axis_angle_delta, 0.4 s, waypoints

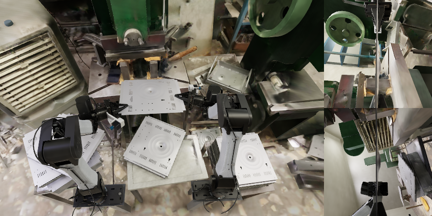R 437 -109 122, 33 94 -5, -24 4 -97, 2. L 364 145 150, 42 -90 -13, -24 3 -97, 2. Camera -123 0 880, 54 -3 -84, -4 -100 1

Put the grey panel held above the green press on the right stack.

right position: 0.0 0.2 0.3; rotation: 0.76 -0.30 0.57 0.5; gripper: 0.0
left position: 0.5 -0.1 1.9; rotation: 0.05 -0.95 -0.30 8.4; gripper: 0.0
